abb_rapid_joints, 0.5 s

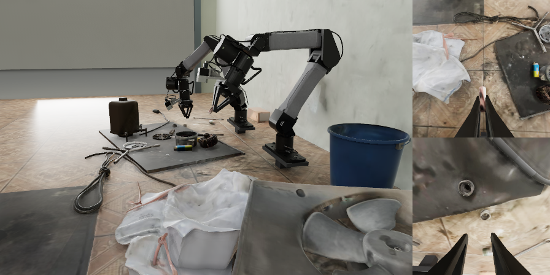R joints -39 109 70 -54 2 -43, 249 -449 55, -5 2 -100, 6 -100 -2, 41. L joints -1 57 54 -54 -3 0, 257 257 222, 55 5 -84, 2 -100 -4, 9. Camera 506 1255 410, -20 -94 -27, -98 21 0
T_ROB_R: MoveAbsJ [-39.0,108.6,69.7,-53.7,1.7,-42.6], vmax, fine, tool0;
T_ROB_R: g_MoveTo 41.3;
T_ROB_L: MoveAbsJ [-0.9,56.6,54.5,-54.0,-2.5,-0.3], vmax, fine, tool0;
T_ROB_L: g_MoveTo 8.5;

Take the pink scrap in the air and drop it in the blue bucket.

T_ROB_R: MoveAbsJ [-39.5,110.1,67.5,-46.8,0.7,-45.1], vmax, fine, tool0;
T_ROB_R: g_MoveTo 42.4;
T_ROB_L: MoveAbsJ [19.7,66.1,64.4,-66.9,0.2,8.5], vmax, fine, tool0;
T_ROB_L: g_MoveTo 0.0;
